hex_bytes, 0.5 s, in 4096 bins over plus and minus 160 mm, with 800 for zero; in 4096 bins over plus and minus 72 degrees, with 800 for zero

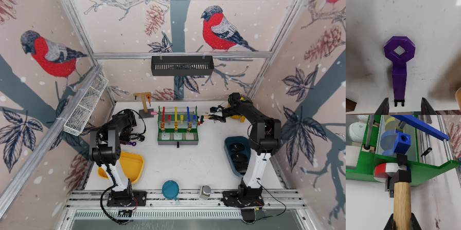R 242 710 599, -74 64 23, 0 -34 94, 17. L -321 801 474, -30 95 -1, -7 -3 -100, 39. Camera 848, -1 75 66, 100 1 0

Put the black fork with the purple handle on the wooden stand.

800800800800800800F447F48007F28017FC7F994E
